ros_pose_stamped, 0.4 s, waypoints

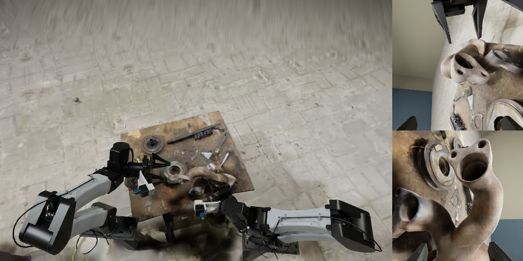R 149 -67 112, 72 59 -37, 48 -4 88, 63. L 186 107 144, 12 -97 -23, -35 18 -92, 85. Camera -190 -24 977, 57 3 -82, 7 -100 2
right_pose: {position: {x: 0.1487, y: -0.0665, z: 0.1119}, orientation: {x: 0.475, y: 0.677, z: 0.542, w: 0.152}}
right_gripper: {position: 0.0628}
left_pose: {position: {x: 0.1858, y: 0.1070, z: 0.1443}, orientation: {x: 0.175, y: -0.765, z: 0.617, w: 0.064}}
left_gripper: {position: 0.0853}

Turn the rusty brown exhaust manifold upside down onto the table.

right_pose: {position: {x: 0.1631, y: -0.0598, z: 0.1332}, orientation: {x: 0.502, y: 0.590, z: 0.613, w: 0.155}}
right_gripper: {position: 0.0632}
left_pose: {position: {x: 0.1728, y: 0.0927, z: 0.1394}, orientation: {x: 0.080, y: -0.787, z: 0.611, w: -0.039}}
left_gripper: {position: 0.0858}
